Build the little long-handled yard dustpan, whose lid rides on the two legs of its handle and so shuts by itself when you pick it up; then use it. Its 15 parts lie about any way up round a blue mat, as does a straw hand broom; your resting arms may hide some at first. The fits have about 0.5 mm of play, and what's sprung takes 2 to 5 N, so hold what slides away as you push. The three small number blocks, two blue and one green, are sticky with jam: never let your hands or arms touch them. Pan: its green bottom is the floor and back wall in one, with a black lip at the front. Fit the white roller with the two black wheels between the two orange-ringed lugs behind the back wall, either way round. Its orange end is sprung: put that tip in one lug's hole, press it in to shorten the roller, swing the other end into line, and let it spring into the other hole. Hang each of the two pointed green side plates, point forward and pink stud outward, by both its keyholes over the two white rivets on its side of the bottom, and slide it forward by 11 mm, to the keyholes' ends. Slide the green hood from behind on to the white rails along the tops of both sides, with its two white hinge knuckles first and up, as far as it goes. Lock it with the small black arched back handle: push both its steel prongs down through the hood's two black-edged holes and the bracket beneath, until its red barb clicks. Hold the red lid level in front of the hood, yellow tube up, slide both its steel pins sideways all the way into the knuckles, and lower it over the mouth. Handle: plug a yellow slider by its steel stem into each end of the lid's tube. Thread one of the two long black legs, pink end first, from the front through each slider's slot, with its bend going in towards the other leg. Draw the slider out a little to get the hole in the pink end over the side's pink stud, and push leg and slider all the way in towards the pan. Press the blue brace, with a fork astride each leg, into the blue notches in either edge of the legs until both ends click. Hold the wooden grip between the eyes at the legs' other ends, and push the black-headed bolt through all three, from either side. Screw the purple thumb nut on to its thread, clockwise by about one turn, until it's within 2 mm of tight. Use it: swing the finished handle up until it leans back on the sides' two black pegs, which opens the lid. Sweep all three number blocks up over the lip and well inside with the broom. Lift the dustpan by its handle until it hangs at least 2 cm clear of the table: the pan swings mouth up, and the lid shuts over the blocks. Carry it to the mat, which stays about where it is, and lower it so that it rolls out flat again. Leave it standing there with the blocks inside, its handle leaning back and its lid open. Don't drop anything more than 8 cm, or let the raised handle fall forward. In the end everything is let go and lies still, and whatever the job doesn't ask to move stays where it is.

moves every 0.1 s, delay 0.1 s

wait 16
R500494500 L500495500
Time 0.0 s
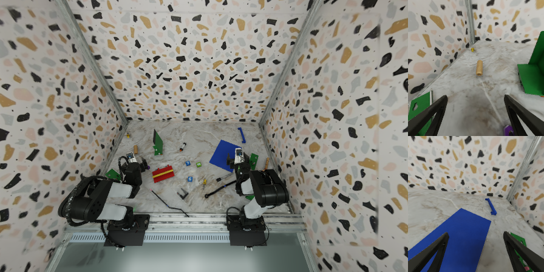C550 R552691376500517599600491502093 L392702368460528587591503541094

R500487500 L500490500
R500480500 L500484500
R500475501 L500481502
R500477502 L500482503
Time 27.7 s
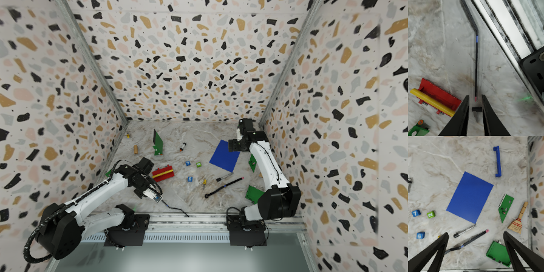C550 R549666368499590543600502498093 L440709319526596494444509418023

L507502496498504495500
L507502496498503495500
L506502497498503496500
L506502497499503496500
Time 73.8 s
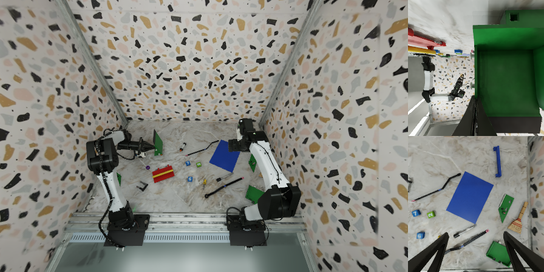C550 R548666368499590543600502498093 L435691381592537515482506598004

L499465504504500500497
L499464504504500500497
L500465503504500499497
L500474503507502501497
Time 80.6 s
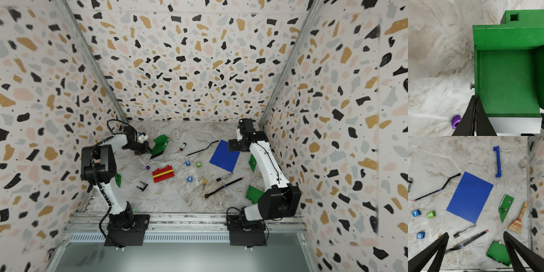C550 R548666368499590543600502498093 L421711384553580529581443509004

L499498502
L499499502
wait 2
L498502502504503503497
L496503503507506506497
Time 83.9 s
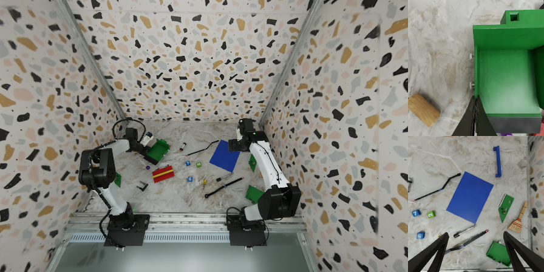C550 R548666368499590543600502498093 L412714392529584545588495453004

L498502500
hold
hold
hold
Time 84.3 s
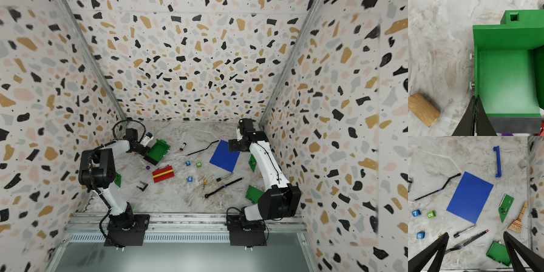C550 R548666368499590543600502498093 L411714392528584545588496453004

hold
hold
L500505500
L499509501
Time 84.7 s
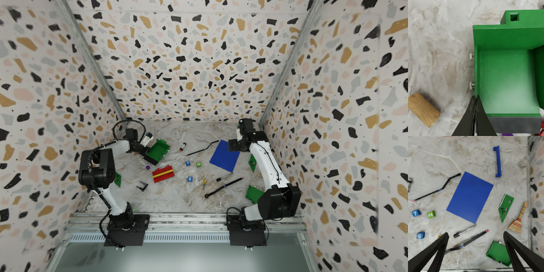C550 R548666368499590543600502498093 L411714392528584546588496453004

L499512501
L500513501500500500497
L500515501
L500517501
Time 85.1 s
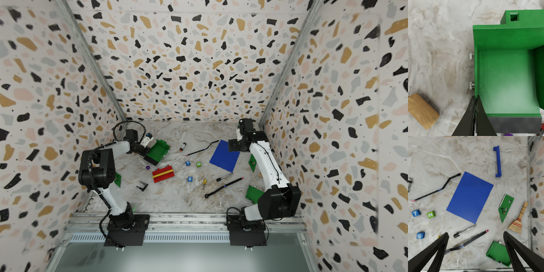C550 R548666368499590543600502498093 L411715392528584547588497453004

L500518501
L500520501
L500520499
L500518498497500500497
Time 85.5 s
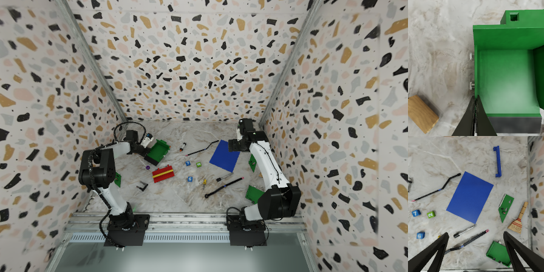C550 R548666368499590543600502498093 L411716393528583549588498453004

L500515498497500500497
L500514499497500500497
L500514499497500500497
L500514499497500500497
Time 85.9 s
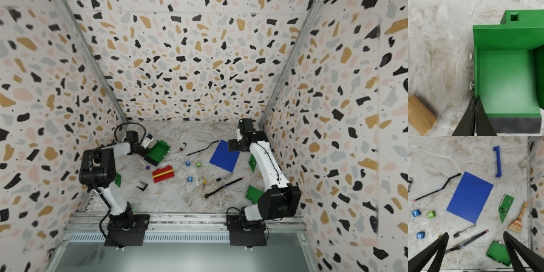C550 R548666368499590543600502498093 L411717393528583549588498453004

L500514498496500500497
L500514498496500500497
L501514498496500500497
L501514498496500500497
L501514498496500500497
L501514498496500500497
L501514498496500499497
L501512498497500499497
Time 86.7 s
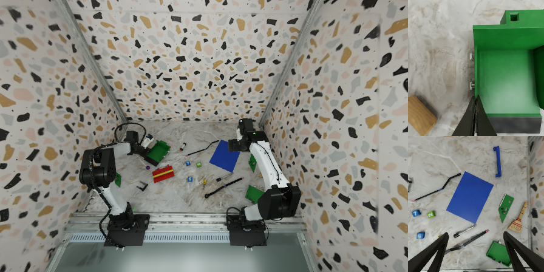C550 R548666368499590543600502498093 L411718393527583549589498454004

L501508499
L501508499
L501508499
L501508499
L501507499
L501508499
L501507499
L501506499
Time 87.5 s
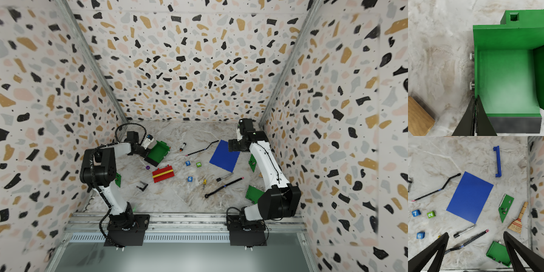C550 R548666368499590543600502498093 L411719393527584548589498454004

L501506499
L501506499
L501506499
L501506499
L501506499
L501505499
L501504499
L501504499
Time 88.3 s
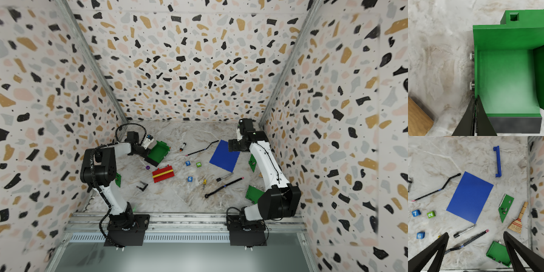C550 R548666368499590543600502498093 L411720393527584547589497454004

L501503499
L500503499
L500503499
L500503499
L500503499
L500503499
L500503499
L500503499
L500503499
L500503499
L500503499
L500503499
L500503499
L500502499
L500502500
L500502499
L500502499
L500502499
L500502499
L500502499
L500502499
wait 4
L500502499499501501519
L500502499499501501519
L499501499499501501515
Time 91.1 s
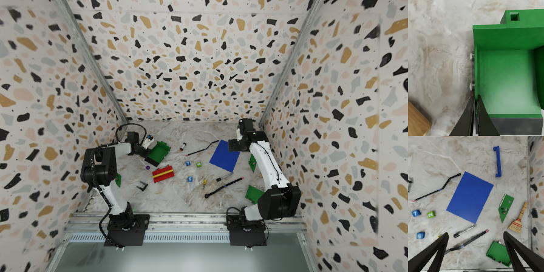C550 R548667368499590543600502498093 L411720393528584547589497454008

L500497498
L500497497
L500497497
L500497497
L500497497
L500497497
L500497497
L500497497
L500497497
L500497497
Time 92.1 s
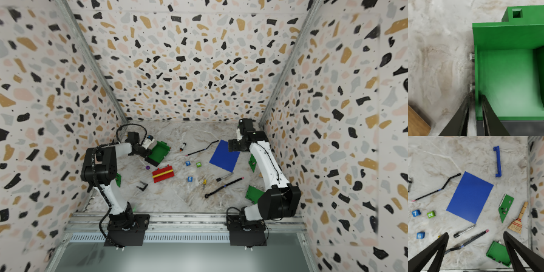C550 R548667368499590543600502498093 L411721393528584547588497453022

L499498498
L499498498
L499498499
L499498499
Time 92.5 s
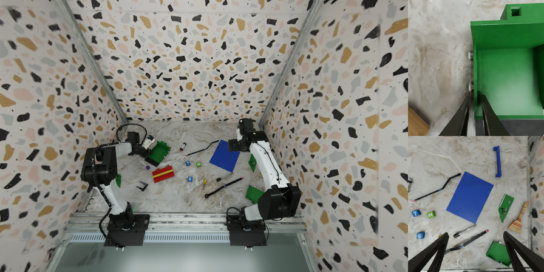C550 R548667368499590543600502498093 L411721393528584546588496453022

L499497499
L499498499
L499498499
L499498499
L499498499
L499498499
L497492496
L495487494
L494482492
L493477493
L493475494503499500500
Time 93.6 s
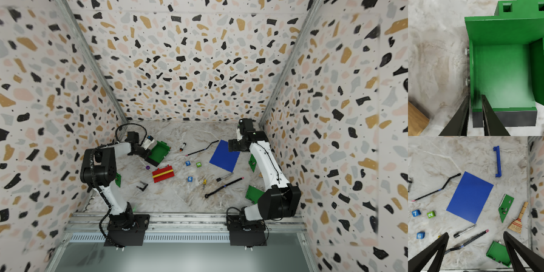C550 R548667368499590543600502498093 L412719390528585544588495452022

L491476494503499500500
L490478493
L490479493
L495484497499495501512
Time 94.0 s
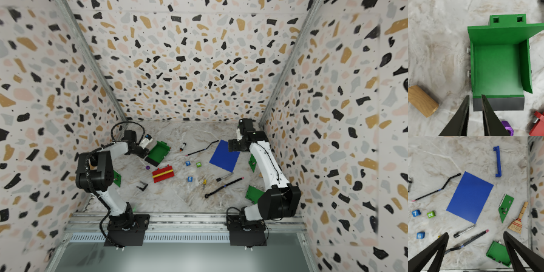C550 R548667368499590543600502498093 L410714388528585544588496452022

L499489502496491501512
L501492506494487503506
L503494508494485504500
L503499506492483504500
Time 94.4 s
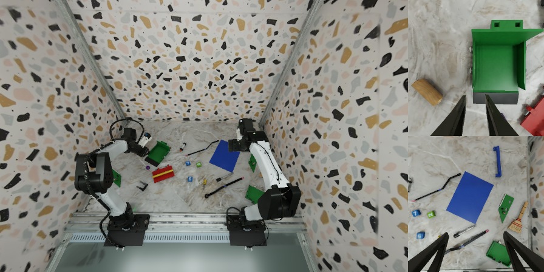C550 R548667368499590543600502498093 L410710387523587543590497457034

L502504504491481505500
L500504503491479506500
L500503503491478507500
L500500504493476509500
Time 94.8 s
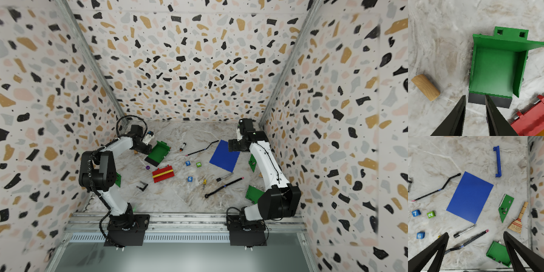C550 R548667368499590543600502498093 L413709387513592538595499469034

L500498504494475511500
L501497502495474513500
L502495502496472514500
L502493502498471514500
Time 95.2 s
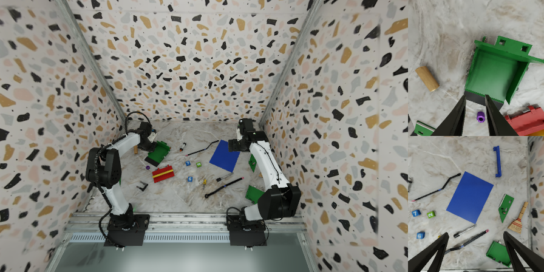C550 R548667368499590543600502498093 L416707388497594534599508486034

L501491501501471515500
L501490500503470515500
L502489500505470516500
L504490502508470515500
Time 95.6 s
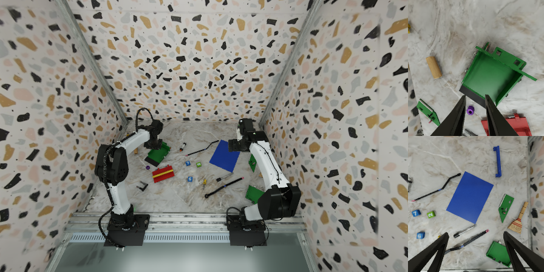C550 R548667368499590543600502498093 L420702388479592532598520508034

L505490502510471515500
L505491502512471513500
L506491503514471512500
L508493503516472510500
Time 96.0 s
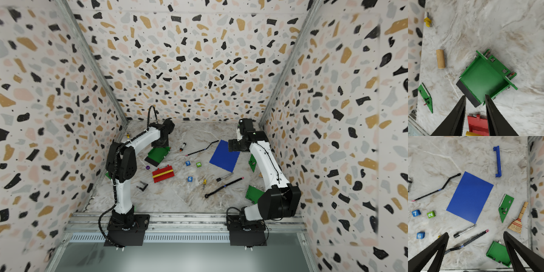C550 R548667368499590543600502498093 L426698389462587533591528531034

L509496503517472509500
L510500503518473507500
L510503503518473505500
L510506503518473504500
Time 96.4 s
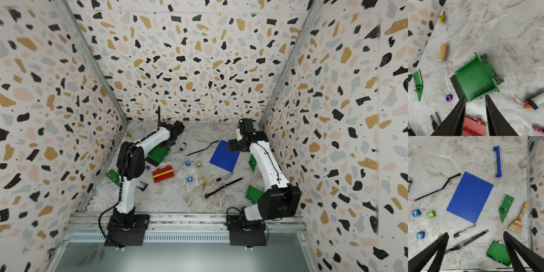C550 R548667368499590543600502498093 L433697390452580535582526551034

L510507503518474503500
L510509502518475502500
L508509500516478502500
L505507500514481502500
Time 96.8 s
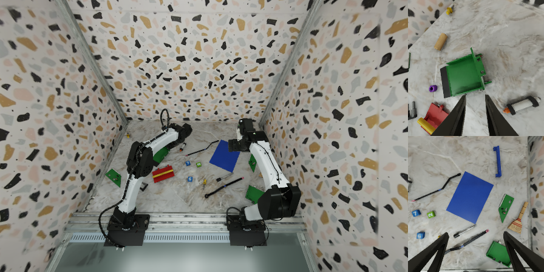C550 R548667368499590543600502498093 L441699391446576537569514571034

L502506500512484503500
L499505500511486503500
L498506500509488504500
L498506500508490504500
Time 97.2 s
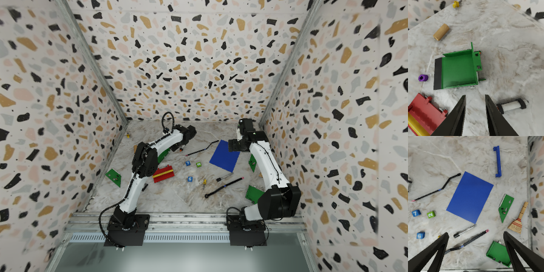C550 R548667368499590543600502498093 L446701391443573537557503582034

L499506500508491504500
L499506499507491504500
L498505500506492504500
L495504500504494505500
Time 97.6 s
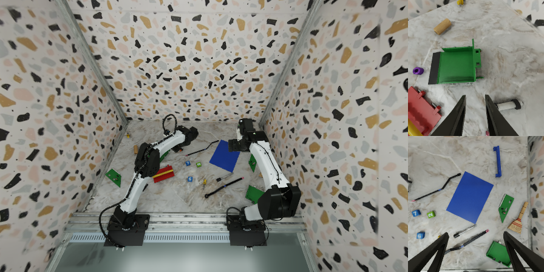C550 R548667368499590543600502498093 L448703391441572538550496586034

L492504499502496506500
L491503499501497506500
L491503500501498506500
L492503500501498506500
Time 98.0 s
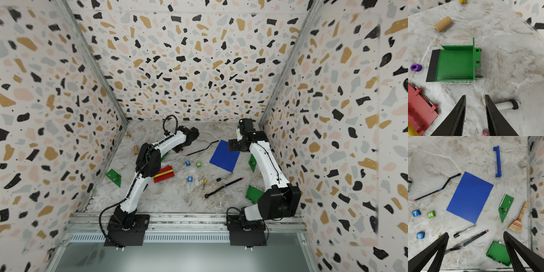C550 R548667368499590543600502498093 L449703391441571538548493588034

L492503500501498506500
L492503500501498506500
L492503500500499506500
L492503500500499506500
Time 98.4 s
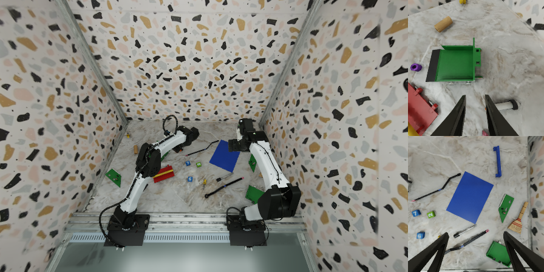C550 R548667368499590543600502498093 L449703391440571538547493588034

L492503500500499506500
L492503500500499506500
L492503500500499506500
L492503500500499506500
L493503499500499506500
L494503499500499504500
L496501499
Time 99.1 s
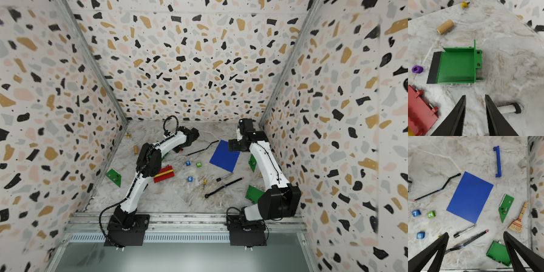C550 R548667368499590543600502498093 L448704391438569538547495588034

L497500499
L497500499
L498500499
L498501499
L498501499
L498501499
L498501499
L498501499
L498501499
L498501499
L494504501
L490507504
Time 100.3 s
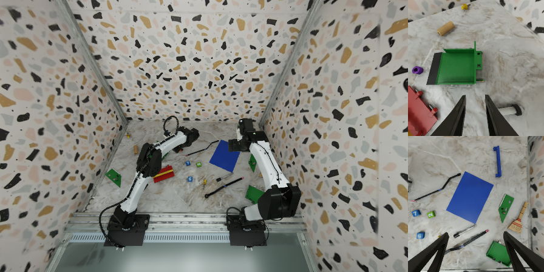C550 R548667368499590543600502498093 L447703391437568538547495588034

L487509506
L486508509
L486507511
L488505511
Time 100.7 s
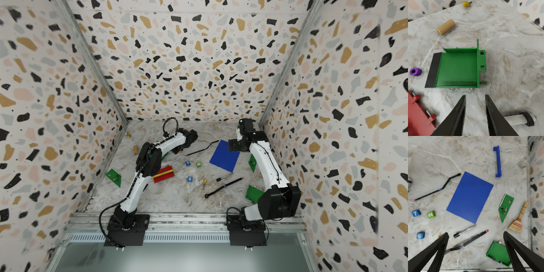C550 R548667368499590543600502498093 L444708391435567536546497589034

L492502511503501499500
L495498509503501499500
L496496509503501499500
L494498508
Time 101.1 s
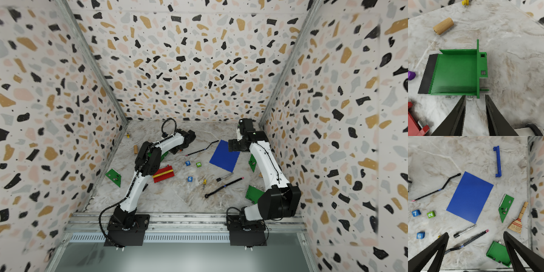C550 R548667368499590543600502498093 L442711393435567536546497589034

L492500507
L491501507
L493500507
L496497506
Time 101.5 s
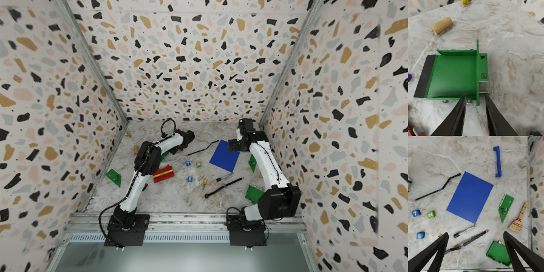C550 R548667368499590543600502498093 L440712394435567536546497589034

L497495505
L498494504
L498494504
L498493504
